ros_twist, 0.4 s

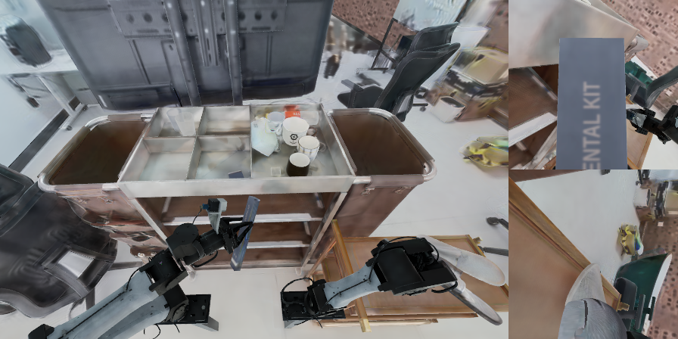R 160 -637 146, 68 -53 -50, 34 -39 86, 32. L 177 -15 395, 51 -86 -10, -70 -48 53, 34. Camera -107 -41 958, 66 0 -75, -2 -100 -2

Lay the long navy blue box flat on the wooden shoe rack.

right_twist: {linear: {x: -0.018, y: -0.076, z: -0.089}, angular: {x: -0.17, y: -0.07, z: 0.01}}
right_gripper: {position: 0.000}
left_twist: {linear: {x: 0.000, y: 0.000, z: 0.000}, angular: {x: 0.00, y: 0.00, z: 0.00}}
left_gripper: {position: 0.000}
